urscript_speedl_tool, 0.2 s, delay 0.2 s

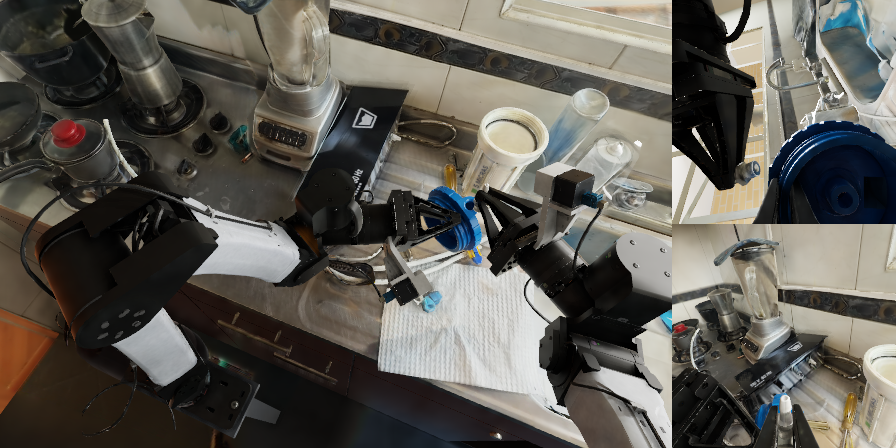R 198 448 283, -49 8 87, 87 14 47, 12. L 161 500 279, 100 1 6, -2 98 21, 10. Camera 706, 0 88 48, 100 0 0

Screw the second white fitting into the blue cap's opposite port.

speedl(in_tool([0.002, -0.002, 0.000, 0.00, 0.00, 0.00]), a=5) # right
rq_move(255) # right
speedl(in_tool([0.000, 0.000, 0.000, 0.00, 0.00, 0.00]), a=5) # left
rq_move(255) # left
